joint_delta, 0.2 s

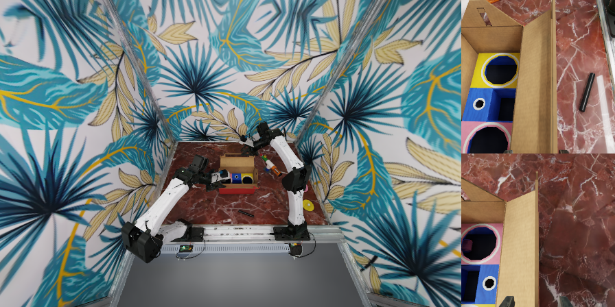R joints 20 125 134 -76 -45 -60, 414 -29 254, 0 76 -65, 100 -1 -2, 30. L joints -24 67 64 -54 42 52, 203 87 248, 9 -77 -63, -100 -5 -8, 30. Camera -105 62 890, 63 -2 -78, -1 -100 2

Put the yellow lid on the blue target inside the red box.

R476509561443470466501 L547500562381546576500
